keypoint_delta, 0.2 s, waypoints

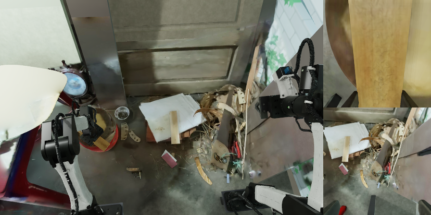R 355 614 299, -5 88 46, 99 0 11, 94. L -376 1050 321, -13 99 2, 58 6 82, 49. Camera 1307, -2 90 43, 100 2 0

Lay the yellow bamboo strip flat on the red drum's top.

R500500500 L498489517477496477525503545
